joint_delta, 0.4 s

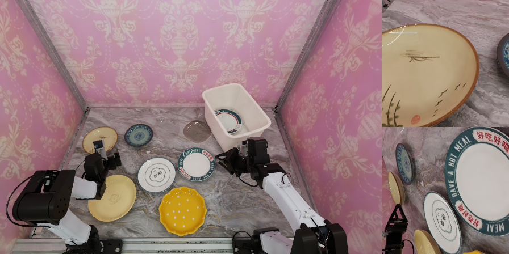R joints 7 68 42 -20 -36 58, 298 -167 159, 48 65 -58, -34 -48 -81, 29. L joints 1 95 20 52 -9 -2, 384 343 66, 90 18 -39, 18 -98 -4, 93. Camera -109 -46 883, 62 0 -78, 0 -100 0

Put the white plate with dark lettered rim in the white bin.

R502499499484498496501
